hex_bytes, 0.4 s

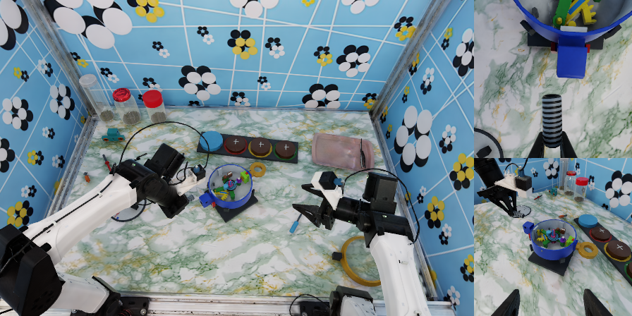R 172 671 336, -82 34 46, 49 0 87, 58. L -155 759 359, 23 95 20, 62 2 -78, 15. Camera 884, 1 83 56, 100 -1 0

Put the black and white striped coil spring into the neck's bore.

7FC80380080080080061177E80296B7FC807800FFF
